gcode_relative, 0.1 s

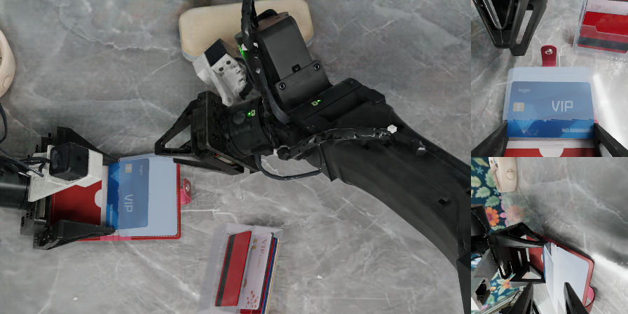R 421 56 65, 2 82 -57, -4 -57 -82, 33. L 384 146 25, -2 -86 -51, -100 3 -1, 85. Camera 156 1 752, 34 -2 -94, -6 -100 0

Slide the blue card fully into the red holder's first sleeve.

T1 G91 G1 X-0.6 Y0.5 Z1.5 A-0.1 B0.2 C-0.2 S31.9
T2 G91 G1 X-0.4 Y0.1 Z0.2 A-0.1 B-0.1 C0.0 S79.7
